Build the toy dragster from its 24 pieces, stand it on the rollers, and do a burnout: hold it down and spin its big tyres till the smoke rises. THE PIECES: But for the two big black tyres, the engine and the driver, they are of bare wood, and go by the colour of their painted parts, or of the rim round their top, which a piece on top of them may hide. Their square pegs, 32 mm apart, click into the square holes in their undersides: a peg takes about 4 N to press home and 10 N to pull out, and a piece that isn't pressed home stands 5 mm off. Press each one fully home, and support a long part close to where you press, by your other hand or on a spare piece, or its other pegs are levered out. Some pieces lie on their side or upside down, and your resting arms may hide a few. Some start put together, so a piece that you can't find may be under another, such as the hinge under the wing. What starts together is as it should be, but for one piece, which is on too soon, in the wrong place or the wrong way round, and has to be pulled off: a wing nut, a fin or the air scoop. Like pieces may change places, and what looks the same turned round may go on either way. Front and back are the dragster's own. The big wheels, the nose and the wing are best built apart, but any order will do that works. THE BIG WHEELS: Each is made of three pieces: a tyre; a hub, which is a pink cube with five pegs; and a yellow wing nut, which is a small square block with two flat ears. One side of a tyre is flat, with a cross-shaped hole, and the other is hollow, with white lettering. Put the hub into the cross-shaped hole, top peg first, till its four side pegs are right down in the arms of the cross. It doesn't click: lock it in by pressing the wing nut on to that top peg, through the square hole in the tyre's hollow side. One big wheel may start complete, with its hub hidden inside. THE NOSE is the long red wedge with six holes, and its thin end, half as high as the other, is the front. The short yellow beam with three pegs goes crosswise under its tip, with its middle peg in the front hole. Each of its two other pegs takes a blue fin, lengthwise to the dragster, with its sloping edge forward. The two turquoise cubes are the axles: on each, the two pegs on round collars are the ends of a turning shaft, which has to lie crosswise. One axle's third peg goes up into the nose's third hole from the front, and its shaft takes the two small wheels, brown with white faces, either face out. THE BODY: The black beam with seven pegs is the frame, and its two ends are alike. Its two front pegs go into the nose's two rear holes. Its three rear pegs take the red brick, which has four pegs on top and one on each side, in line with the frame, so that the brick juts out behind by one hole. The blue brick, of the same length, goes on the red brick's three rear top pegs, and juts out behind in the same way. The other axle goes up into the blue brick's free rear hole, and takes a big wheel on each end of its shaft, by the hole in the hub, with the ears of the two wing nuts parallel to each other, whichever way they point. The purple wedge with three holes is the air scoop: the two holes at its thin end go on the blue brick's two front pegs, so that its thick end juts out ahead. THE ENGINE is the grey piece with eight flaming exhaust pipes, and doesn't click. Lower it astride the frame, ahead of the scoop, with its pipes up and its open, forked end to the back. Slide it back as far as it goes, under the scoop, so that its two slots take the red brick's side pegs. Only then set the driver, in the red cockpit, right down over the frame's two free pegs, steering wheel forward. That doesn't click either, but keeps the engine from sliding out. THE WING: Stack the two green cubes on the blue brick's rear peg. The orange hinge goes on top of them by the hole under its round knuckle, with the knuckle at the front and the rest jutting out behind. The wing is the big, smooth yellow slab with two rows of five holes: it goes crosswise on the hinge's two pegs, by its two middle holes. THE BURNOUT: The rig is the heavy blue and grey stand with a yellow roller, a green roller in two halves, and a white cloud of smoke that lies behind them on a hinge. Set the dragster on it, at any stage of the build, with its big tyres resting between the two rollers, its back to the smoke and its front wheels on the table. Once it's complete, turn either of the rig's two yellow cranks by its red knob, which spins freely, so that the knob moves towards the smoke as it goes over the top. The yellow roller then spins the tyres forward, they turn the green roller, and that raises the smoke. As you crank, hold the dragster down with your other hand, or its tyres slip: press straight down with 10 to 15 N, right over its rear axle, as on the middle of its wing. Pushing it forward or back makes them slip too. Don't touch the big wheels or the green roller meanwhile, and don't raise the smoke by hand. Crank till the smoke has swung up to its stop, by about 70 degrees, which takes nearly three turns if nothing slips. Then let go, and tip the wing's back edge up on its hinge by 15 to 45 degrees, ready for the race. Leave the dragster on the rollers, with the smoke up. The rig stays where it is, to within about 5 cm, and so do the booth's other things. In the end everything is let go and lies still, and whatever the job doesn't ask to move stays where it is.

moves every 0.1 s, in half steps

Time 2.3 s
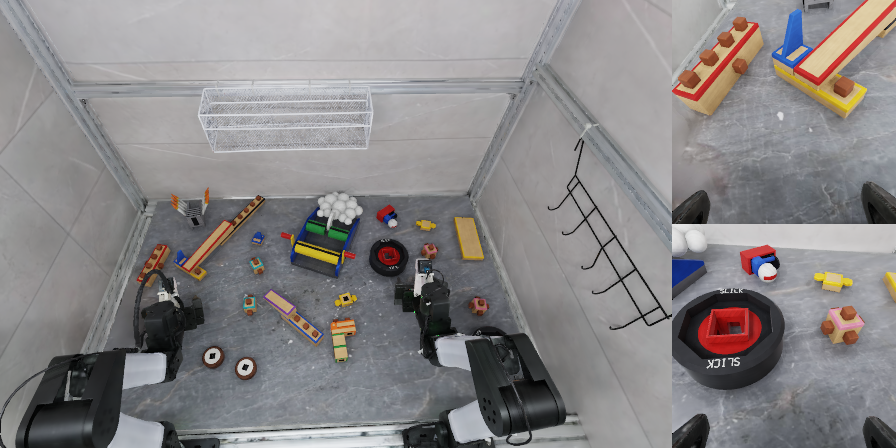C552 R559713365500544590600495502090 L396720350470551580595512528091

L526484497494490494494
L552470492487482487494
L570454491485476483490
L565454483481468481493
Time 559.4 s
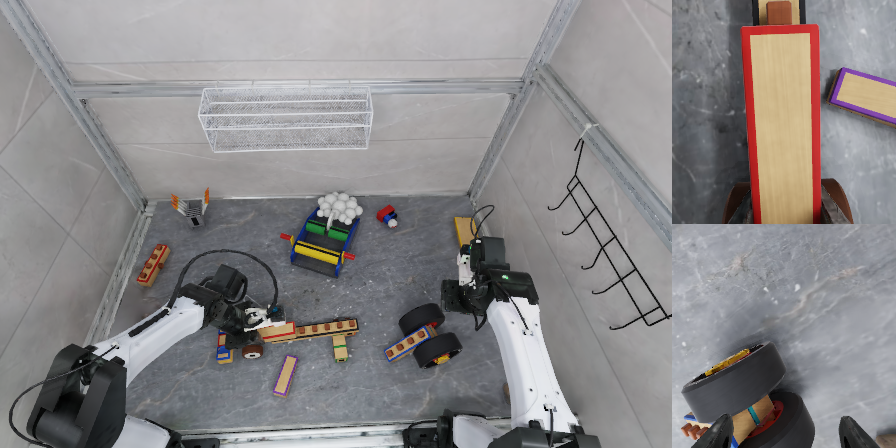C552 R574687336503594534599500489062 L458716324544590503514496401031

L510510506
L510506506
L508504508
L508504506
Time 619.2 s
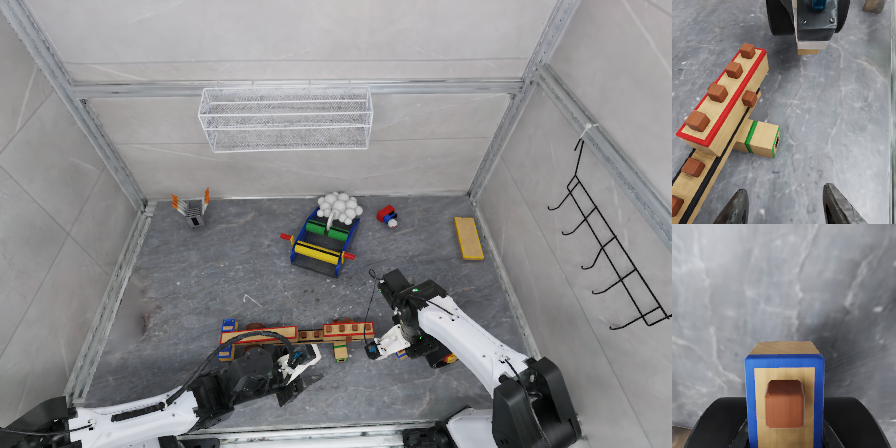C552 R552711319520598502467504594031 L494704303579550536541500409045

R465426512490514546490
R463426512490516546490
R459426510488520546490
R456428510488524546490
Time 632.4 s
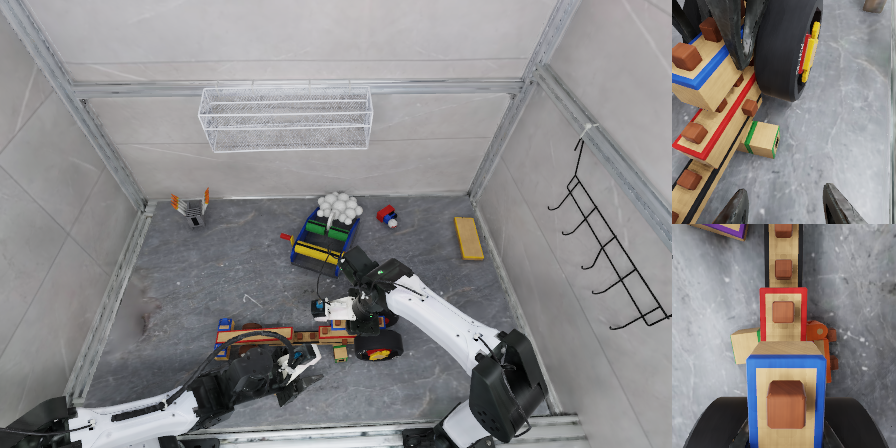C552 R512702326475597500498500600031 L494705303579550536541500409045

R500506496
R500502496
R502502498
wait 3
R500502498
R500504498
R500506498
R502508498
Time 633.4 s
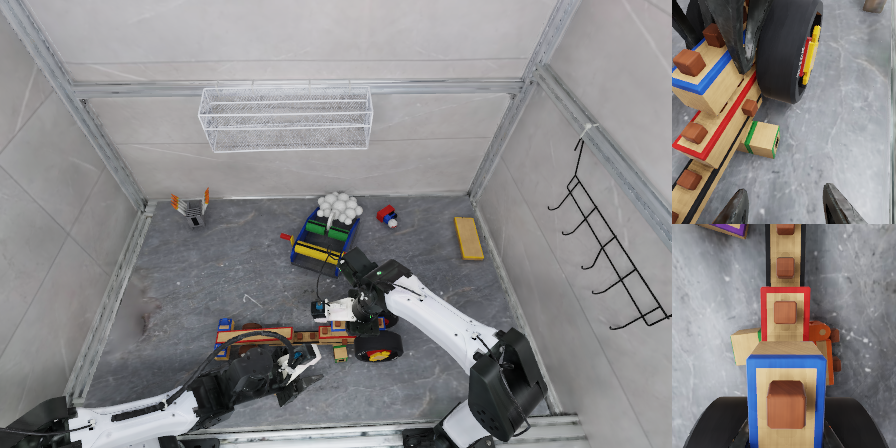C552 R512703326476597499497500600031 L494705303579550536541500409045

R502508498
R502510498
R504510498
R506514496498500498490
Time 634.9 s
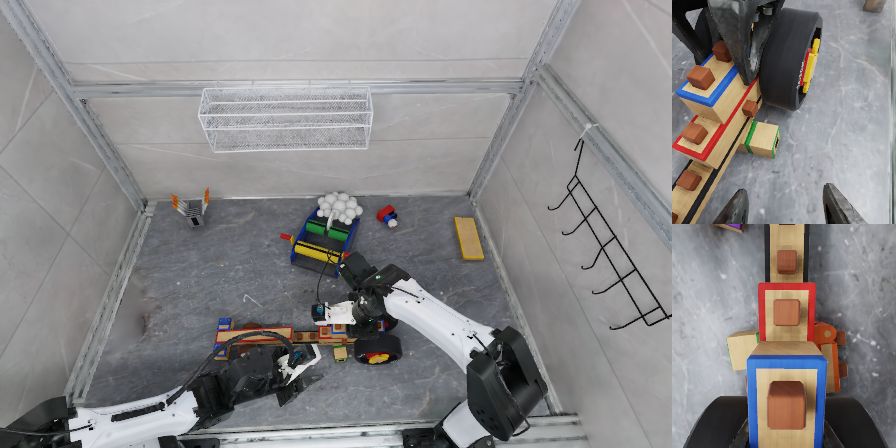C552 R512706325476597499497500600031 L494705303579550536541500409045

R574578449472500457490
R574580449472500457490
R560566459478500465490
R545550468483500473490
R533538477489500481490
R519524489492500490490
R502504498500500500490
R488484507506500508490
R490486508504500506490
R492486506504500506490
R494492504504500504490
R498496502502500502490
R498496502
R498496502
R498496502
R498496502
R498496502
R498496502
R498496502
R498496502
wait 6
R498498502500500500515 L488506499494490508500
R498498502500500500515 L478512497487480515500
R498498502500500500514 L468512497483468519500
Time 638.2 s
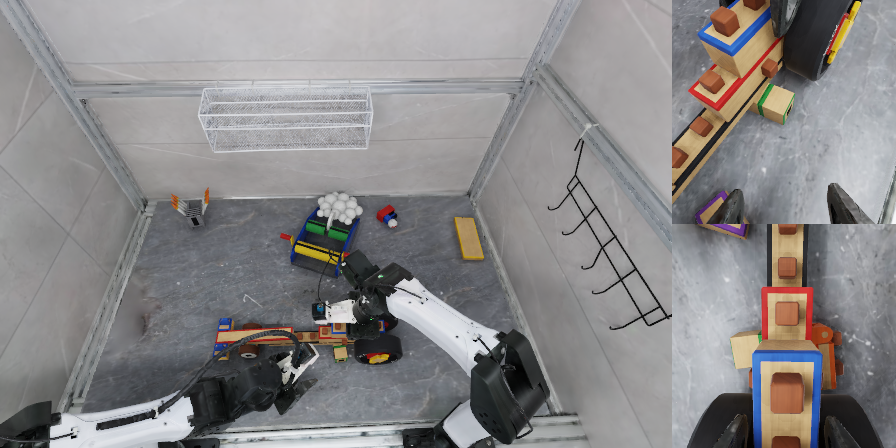C552 R513702325474597500497499600045 L488707301561565545561497421050

R547418484492502494500 L442528505477446527500
R547440484490510492500 L442526505479444525500
R547464482488518489500 L442526503479444527500
R547484482487524487500 L438526501481444527500
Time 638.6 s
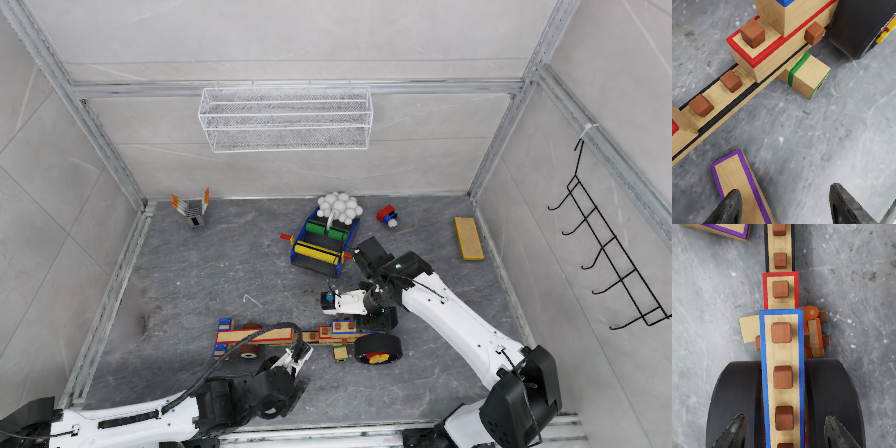C552 R517692325473596501503499600045 L483710301543575550578497437052

R545486488487530487500 L436522503481444527500
R556490491489538487500 L438518503483446523500
R568494491489546485500 L440516501483450519500
R576500491489552485500 L446514500485456517500
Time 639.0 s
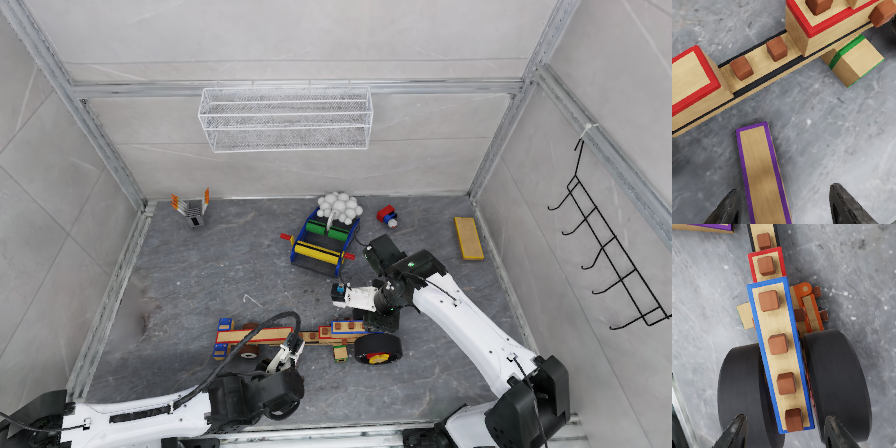C552 R523689325474597503521502598045 L478711301526582550590498457052

R579510490487554483500 L452514500489462516500
R577518489485554483500 L460514502491468514500
R574518491485554483500 L464518504493474514500
R574516491487554483500 L470522509495480512500
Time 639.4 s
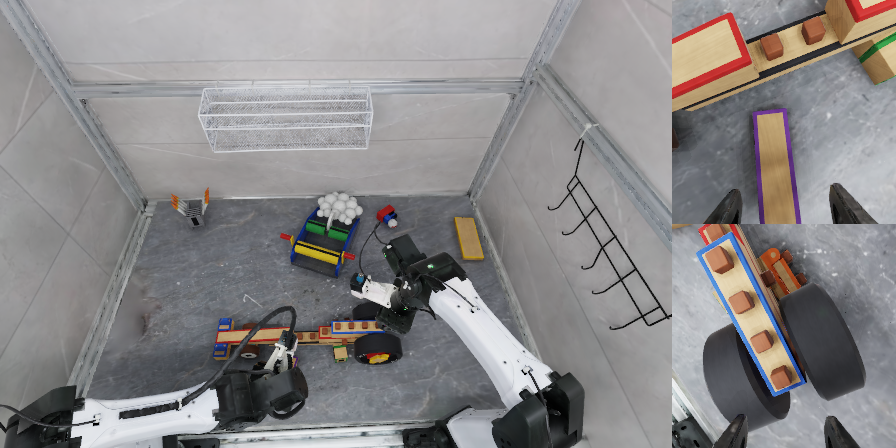C552 R532689326478597507546504589045 L475713301517586549595499469052

R576514491487554483500 L477524513498486510500
R577514489487554483500 L481524513500490510500
R575516489487554483500 L483522515502492508500
R575516489485554483500 L483518511502494506500
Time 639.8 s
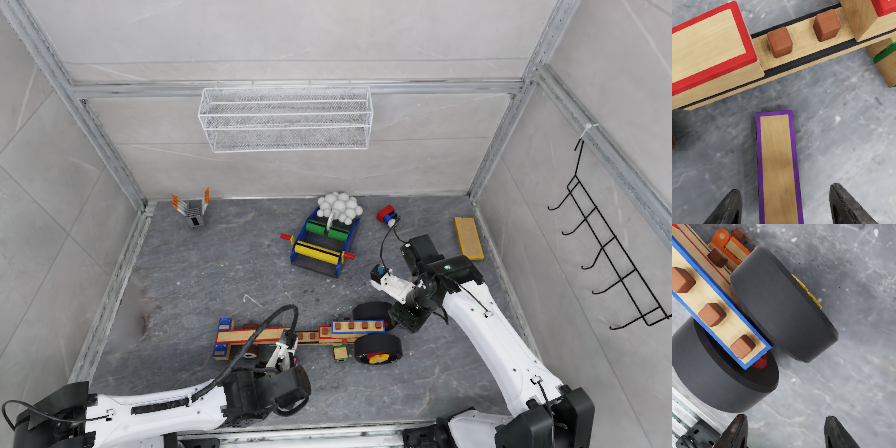C552 R542689327482598510567504574045 L475715303515586548596499472052

R573516489485554485500 L482514507502496506500
R575516489487556485500 L480514505500496508500
R573514487487554485500 L478512503500496510500
R571516489487552487500 L478512503500496510500
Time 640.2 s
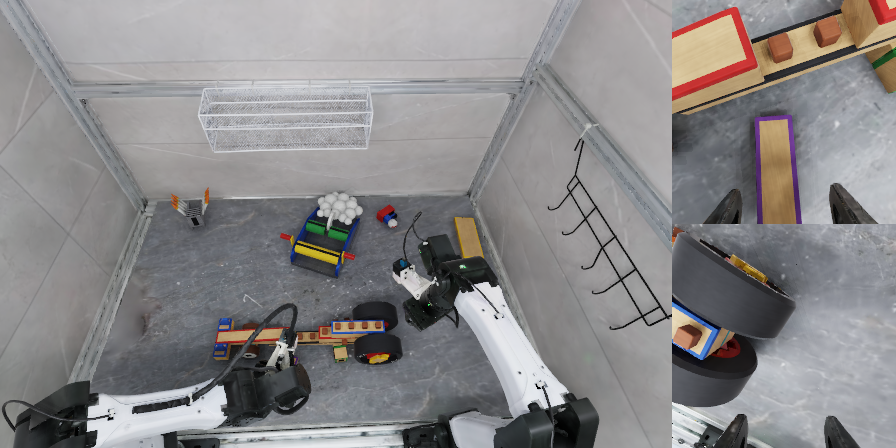C552 R551690328488598512585504553045 L476716303516586549596498472052

R566520495489550487500 L478512501500496510500
R558524503492544490500 L478512501500496510500
R548526508496536490500 L478512501500498510500
R536520510498526490500 L478512501500498510500
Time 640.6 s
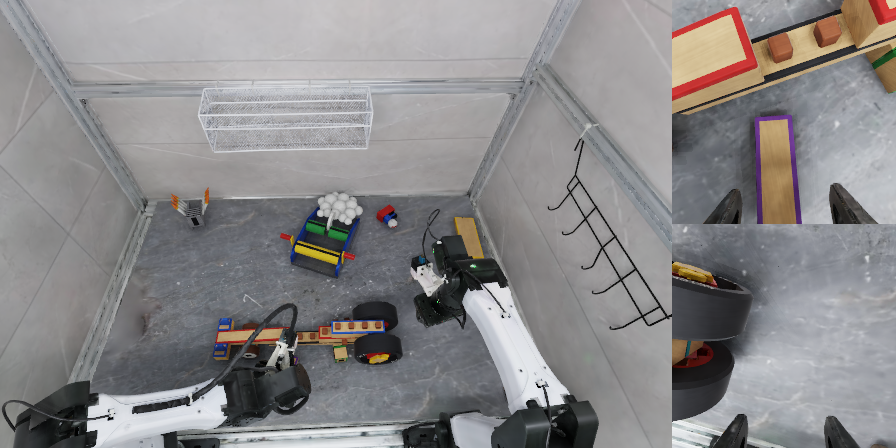C552 R557692329492599514594503534045 L476716303516586549596498472052

R532520505498522490500 L478512501500498510500
R532522501494520492500 L478512501500496510500
R530522495494516492500 L478512501500496510500
R528520495492514492500 L478512501500498510500
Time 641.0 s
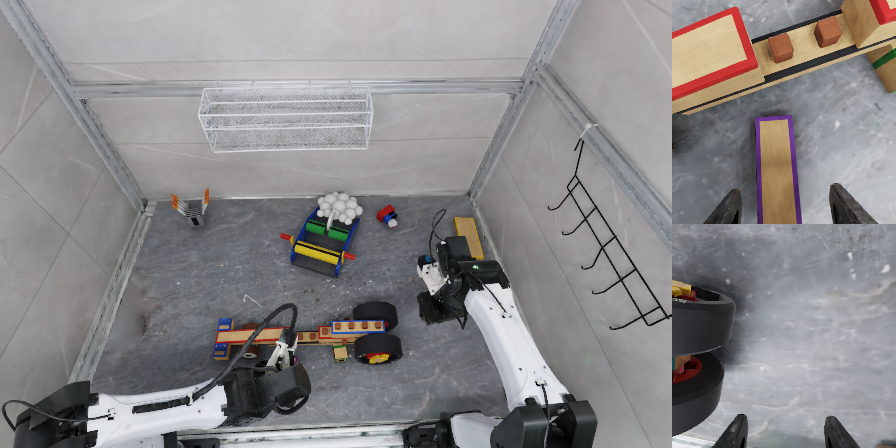C552 R559693331493599515596503527045 L476716303516586549596498472052

R526520493492512492500 L478512501500498510500
R526520493492512492500 L478512501500498510500
R526522491490512492500 L480510501500498510500
R518516495492508492500 L480510499500498510500
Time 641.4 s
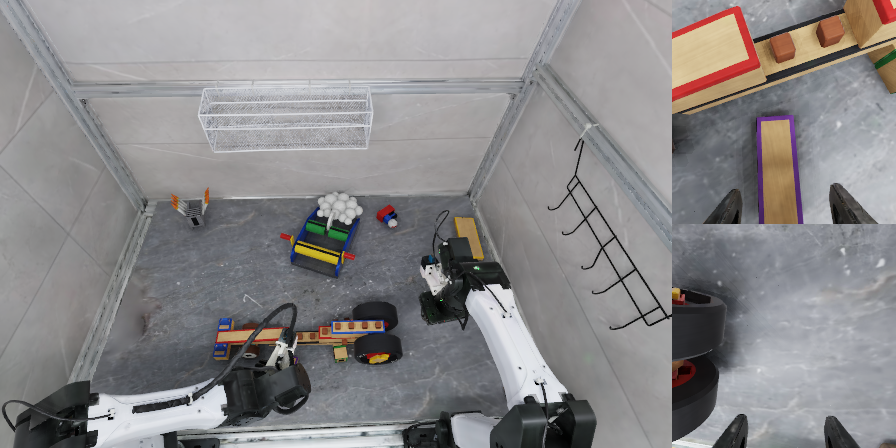C552 R561694331494599516597503523045 L475716303515586549596498473052

R512510501494504492500 L480510499500498510500
R510510498494502492500 L480510501500498510500
R512510497494502492500 L480510501500498510500
R514510497492502492500 L480510499500498510500
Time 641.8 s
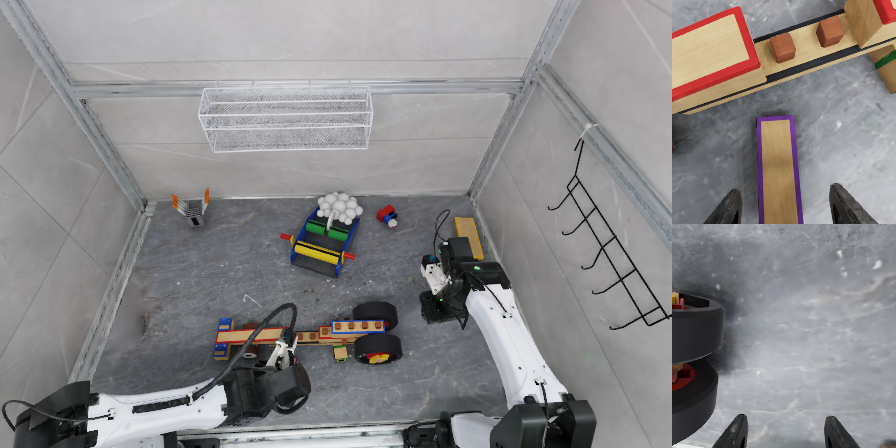C552 R561694331494598516598502522045 L475716303515586549596499473052

R512510495492502492500 L480510499500498510500
R512510495492502492500 L480510499500498510500
R512510495492502492500 L480510499500498510500
R512510495492502492500 L480510499500498510500
R512510495492502492500 L482510499500498510500
R510510494492502492500 L484508501500498508500
R508508494494502494500 L488506501
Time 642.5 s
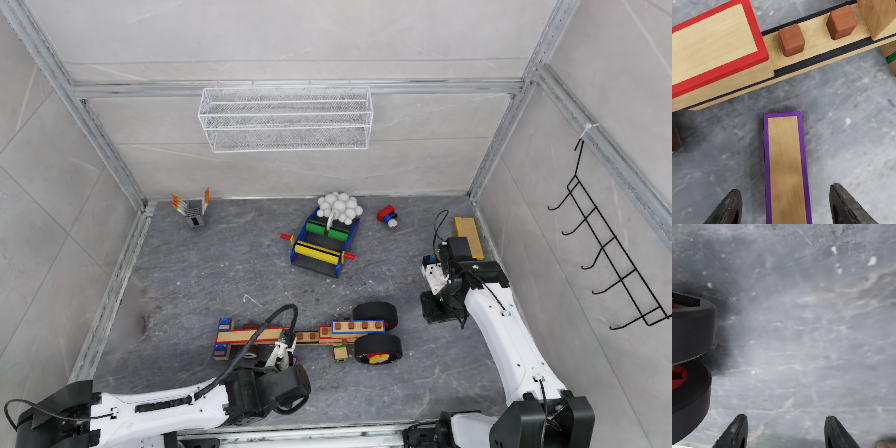C552 R562695331497599515598500521045 L474717303513586549596501473052

R504504494 L492502502
R504502494 L492502500
R502502494 L494502500
R502502494 L494502500
R502502494 L494502500
R502502494 L494502500
R502502494 L494502500
R502502496 L494502500
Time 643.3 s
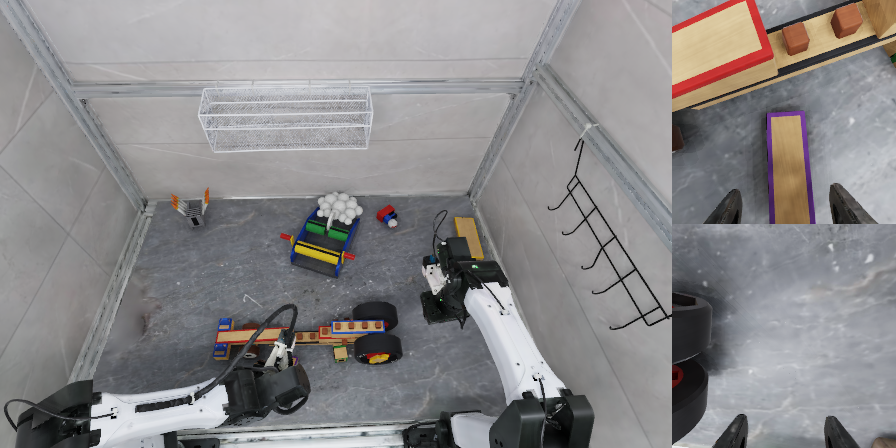C552 R562695331498599515598499520045 L473717303512587549596502473052

R500502496 L496500500
hold
hold
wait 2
L506508508502494498500
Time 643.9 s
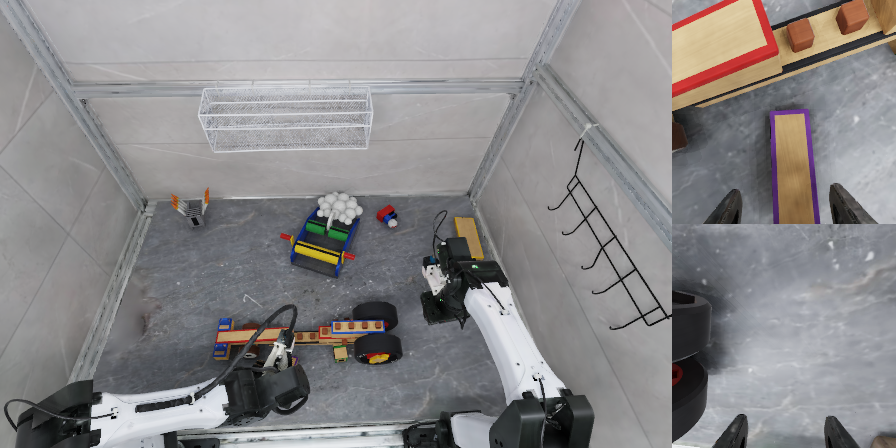C552 R562695331498599514598499520045 L473717303511587549596503473052

L511518517502486496500
L513528521500486498500
L517528521500490496500
L519516519502494492500
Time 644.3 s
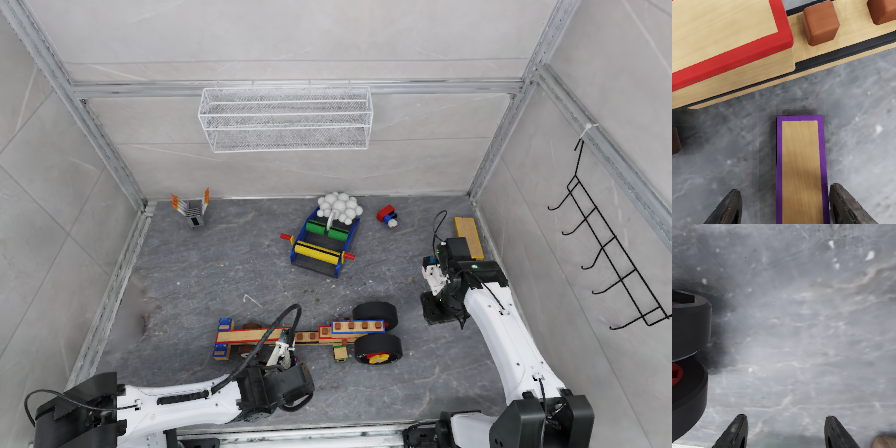C552 R562695331498599514598499520045 L472722305505587548597506478052

L519510517502496490500
L517510515502498492500
L513514515502498494500
L511516513
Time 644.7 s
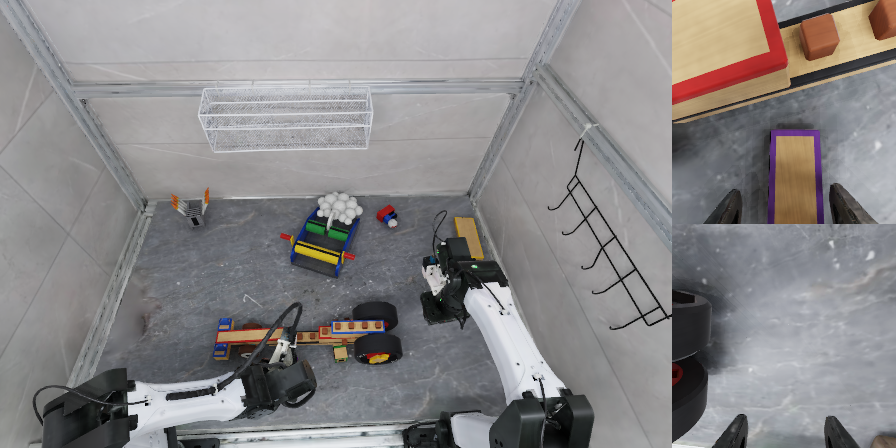C552 R562695331498599514598499520045 L474724307506587549598504480052

L509516512
L510512510
L512510509
L512508509
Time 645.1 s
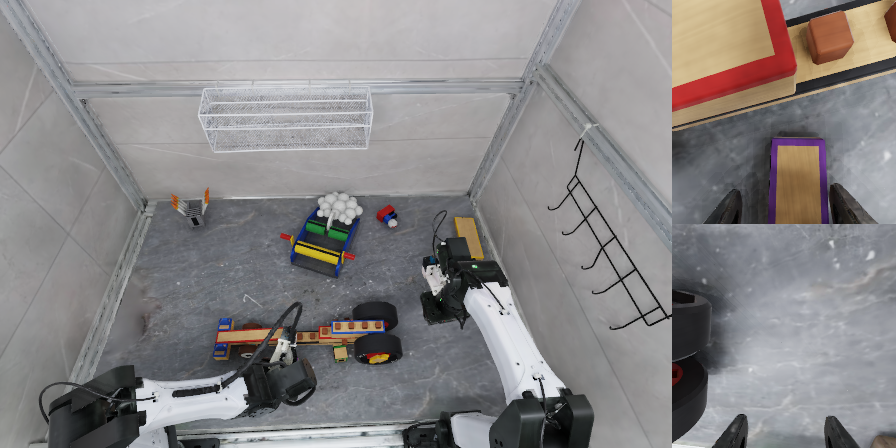C552 R562695331498599514598499520045 L474726308506587550598504481052

L512506507
L508504504
L508504502
L508504502
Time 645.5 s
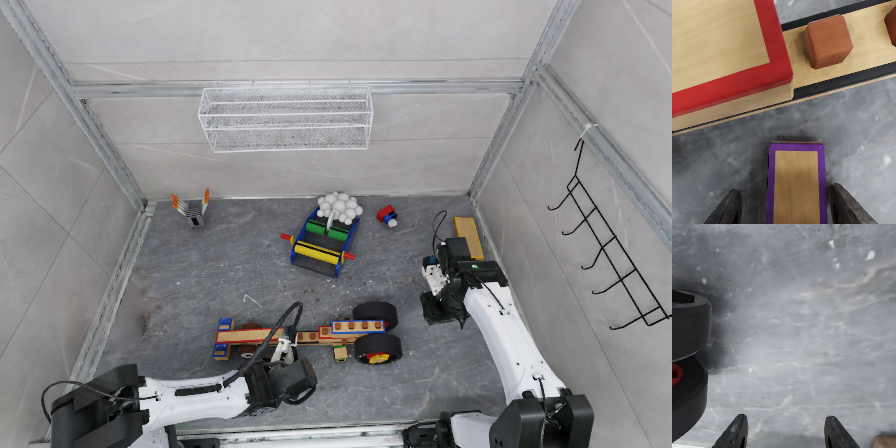C552 R562695331498599514598499520045 L474726309507586550598504481052

L508502502
L508502502
L508502500
L506502500
L508502502
L506502500
L506502500
L506502500
L506502500
L506502502498502498460
L506502500498502498460
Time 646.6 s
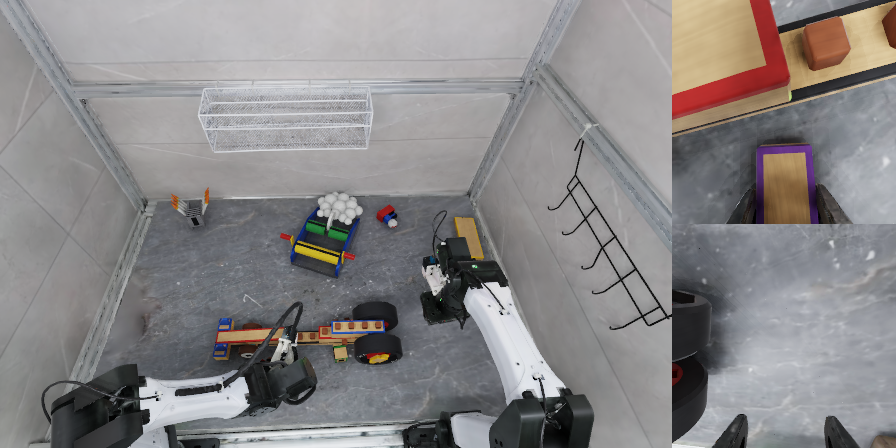C552 R562695331498599514598499520045 L474726309507586550598503480032

L506502500498502498466
L506502500498502498470
L506502500498502498470
L506502500498502498470
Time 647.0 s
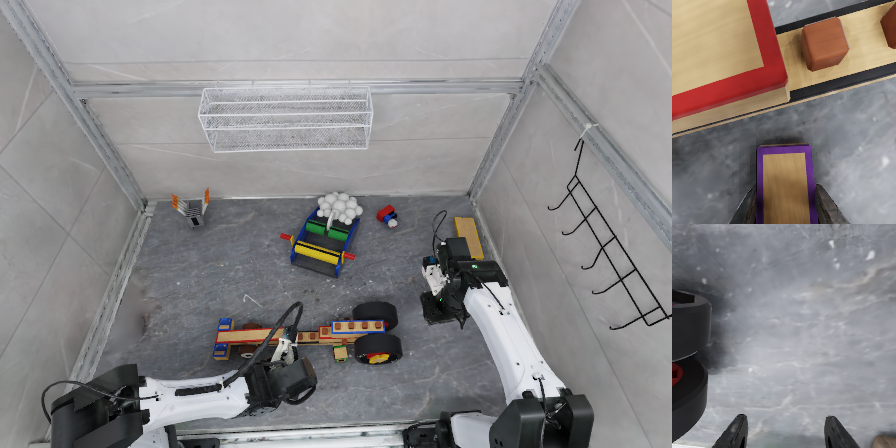C552 R562695331498599514598499520045 L474726309507586550598503480031

L504502500
L504502500
L504502500
L504502500
L504502498
L504502498
L504502500
L504502500
L504502498
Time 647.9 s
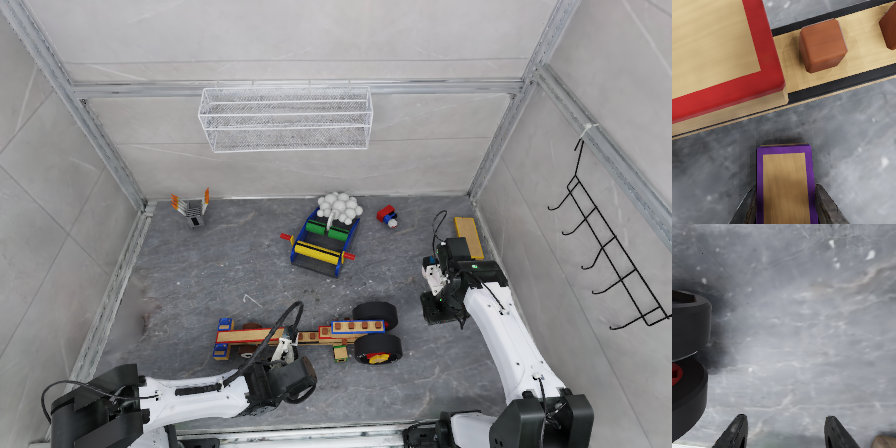C552 R562695331498599514598499520045 L474726309508586550598503479031

L504502498
L504502498
L504502498
L504502498
L502466498
L500430498
L498402496
L500382498
L496378494498506502490
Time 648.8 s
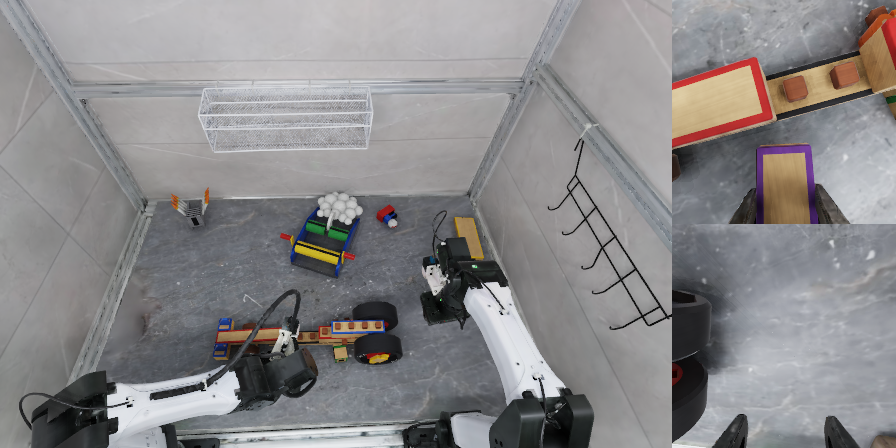C552 R562695331498599514598499520045 L477713310511586550598500479031

L493382488494512506490
L498384490494524506490
L502386494496532506490
L520412505498544504490
